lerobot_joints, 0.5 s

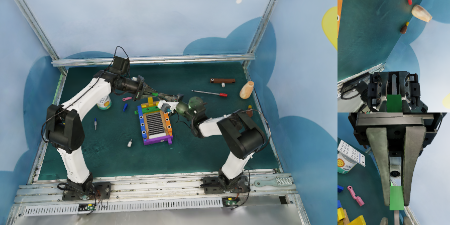R joints 29 95 34 64 -23 -48, 356 -33 216, 61 79 4, 51 -43 75, 15. L joints -24 107 92 -39 53 -73, 360 -1 231, 0 -87 -50, 51 -42 75, 13. Camera -196 -40 946, 54 -3 -84, -5 -100 0
{"right_j1.pos": 29.3, "right_j2.pos": 95.4, "right_j3.pos": 33.9, "right_j4.pos": 64.0, "right_j5.pos": -23.5, "right_j6.pos": -47.7, "right_grip.pos": 16, "left_j1.pos": -23.7, "left_j2.pos": 107.4, "left_j3.pos": 92.0, "left_j4.pos": -39.1, "left_j5.pos": 52.9, "left_j6.pos": -72.8, "left_grip.pos": 14}

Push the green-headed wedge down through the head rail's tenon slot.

{"right_j1.pos": 27.2, "right_j2.pos": 89.1, "right_j3.pos": 27.8, "right_j4.pos": 64.1, "right_j5.pos": -24.4, "right_j6.pos": -46.4, "right_grip.pos": 16, "left_j1.pos": -23.7, "left_j2.pos": 107.4, "left_j3.pos": 92.0, "left_j4.pos": -39.1, "left_j5.pos": 52.9, "left_j6.pos": -72.8, "left_grip.pos": 2}
